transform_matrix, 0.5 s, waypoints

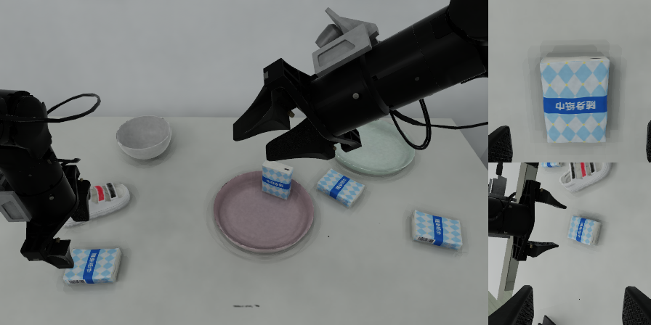R 298 6 282, 17 76 -63, 22 -65 -72, 53. L 304 274 90, -1 1 -100, 100 4 -1, 77. Camera 15 26 527, 71 0 -70, 0 -100 0
right matrix: 0.961 0.220 0.167 0.298 0.018 -0.655 0.756 0.006 0.276 -0.723 -0.633 0.282; gripper: 0.053
left matrix: -0.044 0.999 -0.009 0.304 0.999 0.044 0.007 0.274 0.007 -0.009 -1.000 0.090; gripper: 0.077

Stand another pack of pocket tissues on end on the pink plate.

right matrix: 0.965 0.214 0.154 0.300 0.024 -0.653 0.757 0.009 0.263 -0.727 -0.635 0.277; gripper: 0.052
left matrix: -0.046 0.999 -0.010 0.305 0.999 0.047 0.009 0.275 0.009 -0.010 -1.000 0.090; gripper: 0.078
